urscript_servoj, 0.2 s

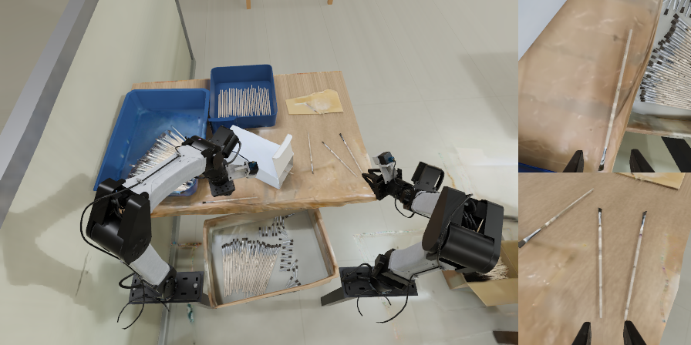R joints -27 88 26 13 -47 -41, 328 -336 55, 73 45 -51, 53 -85 1, 25. L joints -31 97 71 -56 4 45, 279 132 84, 8 -12 -99, -97 -24 -4, 36. Camera -102 25 861, 49 0 -87, -3 -100 -2
servoj([-0.4697, 1.5273, 0.4566, 0.2204, -0.8228, -0.7088]) # right
rq_move(186) # right
servoj([-0.5341, 1.6988, 1.2329, -0.9801, 0.0697, 0.7900]) # left
rq_move(159) # left

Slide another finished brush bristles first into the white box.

servoj([-0.4719, 1.5235, 0.4528, 0.1887, -0.8434, -0.7270]) # right
rq_move(185) # right
servoj([-0.5171, 1.7148, 1.2440, -1.0340, 0.0689, 0.8943]) # left
rq_move(178) # left
